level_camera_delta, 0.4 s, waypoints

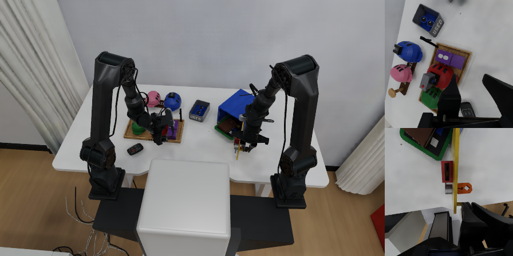R 222 872 669, -1 100 1, 97 1 -25, 14. L -128 900 774, 32 88 36, 23 29 -93, 63. Camera 983, 0 74 67, 100 0 0

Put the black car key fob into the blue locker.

R500500500500500500493 L361521462487464470499
